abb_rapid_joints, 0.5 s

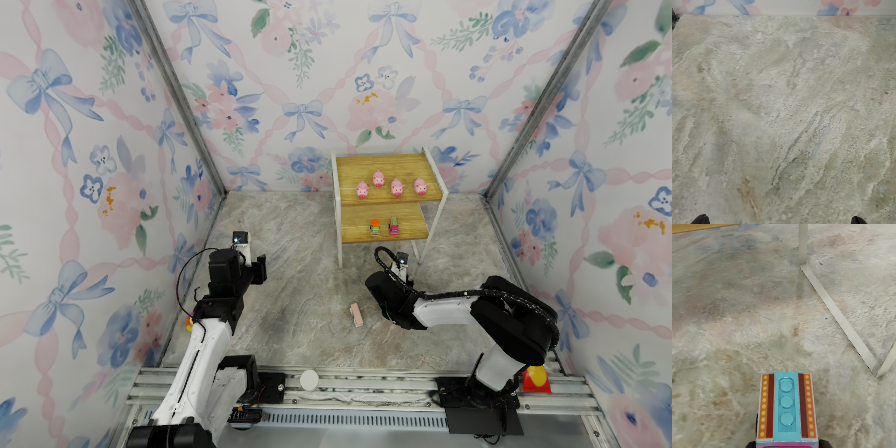R joints 52 98 39 15 56 40, 326 -116 79, 89 -20 -40, -22 -97 -1, 28. L joints 3 47 31 -13 3 2, 301 316 181, 87 0 -50, 0 -100 0, 62. Camera -127 61 869, 63 2 -78, 2 -100 -1
T_ROB_R: MoveAbsJ [51.9,97.7,38.5,14.5,56.1,40.1], vmax, fine, tool0;
T_ROB_R: g_MoveTo 27.6;
T_ROB_L: MoveAbsJ [3.4,46.8,30.5,-13.1,3.0,2.3], vmax, fine, tool0;
T_ROB_L: g_MoveTo 62.5;

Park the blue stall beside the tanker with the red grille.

T_ROB_R: MoveAbsJ [59.1,92.6,56.1,-4.8,59.6,37.9], vmax, fine, tool0;
T_ROB_R: g_MoveTo 23.2;
T_ROB_L: g_MoveTo 63.7;
